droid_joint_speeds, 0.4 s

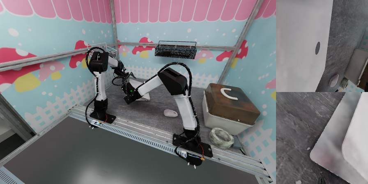R joints 75 119 75 -1 31 1, 215 177 60, 64 45 -62, 74 -58 34, 0. L joints 8 103 75 -45 48 -28, 391 230 125, 29 -71 -64, 34 -55 76, 100. Camera -395 -131 554, 79 30 -54, 36 -93 0

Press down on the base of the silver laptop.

[-0.08, 0.13, 0.18, -0.02, -0.09, -0.07, 1.00, -0.13, -0.03, 0.19, -0.05, -0.09, -0.24, 0.00]
